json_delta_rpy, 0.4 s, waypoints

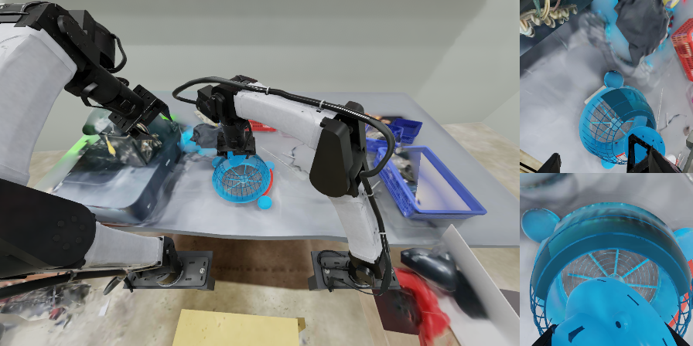R 324 88 145, 27 2 -96, 7 -100 -1, 70. L 298 280 277, 43 -12 -90, 68 -61 41, 60. Camera -76 17 564, 61 -1 -79, 0 -100 1

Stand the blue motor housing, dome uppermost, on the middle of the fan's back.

{"right": {"position": {"x": -2.0, "y": -2.0, "z": -4.0}, "rotation": {"roll": -0.8, "pitch": 0.4, "yaw": 0.1}, "grip": 1.00}, "left": {"position": {"x": 0.2, "y": -0.7, "z": 0.1}, "rotation": {"roll": -0.6, "pitch": 0.5, "yaw": -0.3}}}
